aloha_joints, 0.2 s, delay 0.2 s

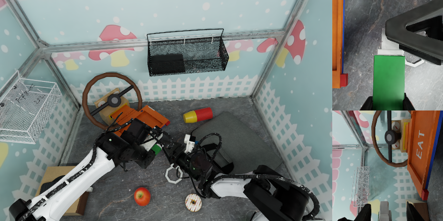R joints 46 95 32 62 1 92, 318 16 190, 71 71 -1, -2 1 -100, 38. L joints -40 86 81 -61 2 5, 268 80 202, 30 -29 -91, -69 -72 0, 30. Camera -50 1 861, 64 0 -77, -4 -100 -3
[-0.701, 1.497, 1.413, -1.058, 0.028, 0.083, 0.33, 0.797, 1.654, 0.559, 1.091, 0.015, 1.600, 0.41]

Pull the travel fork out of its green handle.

[-0.701, 1.497, 1.413, -1.062, 0.023, 0.083, 0.00, 0.783, 1.657, 0.561, 1.096, -0.005, 1.595, 0.00]
